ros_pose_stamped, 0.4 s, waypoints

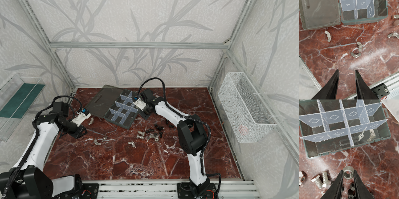R 421 -22 98, 36 33 -87, 78 -62 8, 23. L 266 307 151, 31 -19 -93, -50 -86 0, 34. Camera -118 -62 888, 64 0 -77, 0 -100 0
right_pose: {position: {x: 0.4206, y: -0.0219, z: 0.0979}, orientation: {x: -0.867, y: -0.428, z: -0.244, w: 0.072}}
right_gripper: {position: 0.0228}
left_pose: {position: {x: 0.2660, y: 0.3069, z: 0.1515}, orientation: {x: 0.948, y: -0.257, z: 0.179, w: 0.049}}
left_gripper: {position: 0.0341}

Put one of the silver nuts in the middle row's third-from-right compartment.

right_pose: {position: {x: 0.4691, y: 0.0817, z: 0.1041}, orientation: {x: -0.829, y: -0.463, z: -0.298, w: 0.091}}
right_gripper: {position: 0.0000}
left_pose: {position: {x: 0.2659, y: 0.3068, z: 0.1514}, orientation: {x: 0.948, y: -0.257, z: 0.180, w: 0.049}}
left_gripper: {position: 0.0340}
